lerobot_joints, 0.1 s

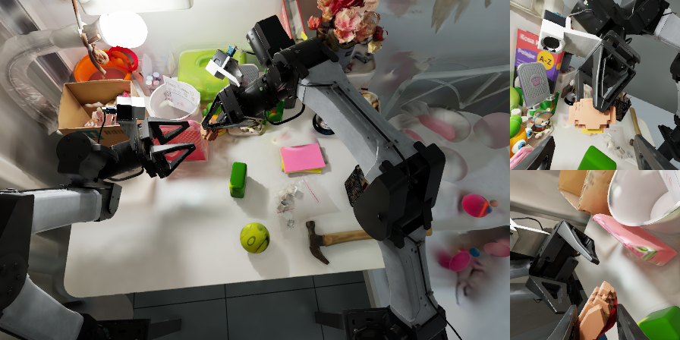R joints 29 134 132 -65 -53 9, 393 56 199, -17 82 -55, 43 -44 -79, 39. L joints -7 107 40 76 65 -30, 371 111 192, 31 -95 7, -90 -27 36, 75. Camera 55 -6 721, 41 -3 -91, -4 -100 2
{"right_j1.pos": 28.6, "right_j2.pos": 134.0, "right_j3.pos": 131.9, "right_j4.pos": -64.5, "right_j5.pos": -52.8, "right_j6.pos": 8.9, "right_grip.pos": 41, "left_j1.pos": -7.1, "left_j2.pos": 107.0, "left_j3.pos": 40.0, "left_j4.pos": 76.2, "left_j5.pos": 64.5, "left_j6.pos": -29.5, "left_grip.pos": 79}

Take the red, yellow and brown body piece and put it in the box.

{"right_j1.pos": 28.6, "right_j2.pos": 134.0, "right_j3.pos": 131.9, "right_j4.pos": -64.5, "right_j5.pos": -52.8, "right_j6.pos": 8.9, "right_grip.pos": 22, "left_j1.pos": -11.1, "left_j2.pos": 109.6, "left_j3.pos": 43.6, "left_j4.pos": 73.8, "left_j5.pos": 60.4, "left_j6.pos": -29.3, "left_grip.pos": 80}
